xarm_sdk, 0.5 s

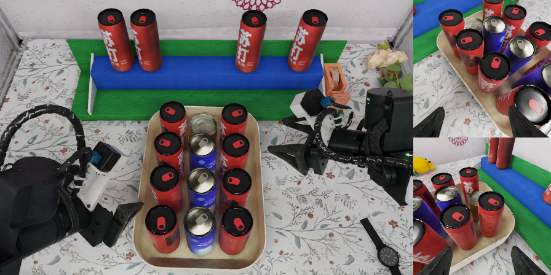R 316 -142 173, 43 80 -42, 88 -48 -2, 67. L 202 151 172, 57 -49 -65, -64 -76 1, 77. Camera -5 8 700, 52 -1 -86, 0 -100 1
right.set_servo_cartesian([316.4, -142.4, 172.8, -177.5, -65.2, 58.9])
right.set_gripper_position(632)
left.set_servo_cartesian([201.5, 150.5, 171.8, 178.9, -49.1, -39.3])
left.set_gripper_position(733)

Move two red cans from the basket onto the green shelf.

right.set_servo_cartesian([303.0, -80.0, 183.1, -178.9, -65.5, 85.3])
right.set_gripper_position(623)
left.set_servo_cartesian([156.2, 87.1, 188.0, 180.0, -46.0, -51.2])
left.set_gripper_position(724)
